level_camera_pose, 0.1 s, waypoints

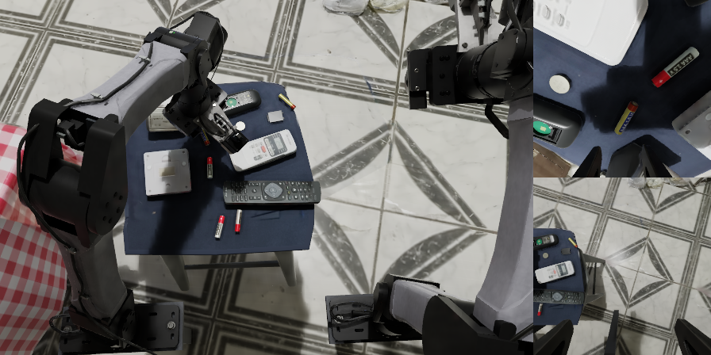R 227 504 330, -3 86 50, 100 -1 8, 92. L -136 769 404, -3 100 7, -66 4 -75, 37. Camera 814, -1 93 36, 100 1 0
R557626332497586550600499508092 L466692351497600507434504425037

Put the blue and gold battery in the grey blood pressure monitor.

L466693350495600505432500427036
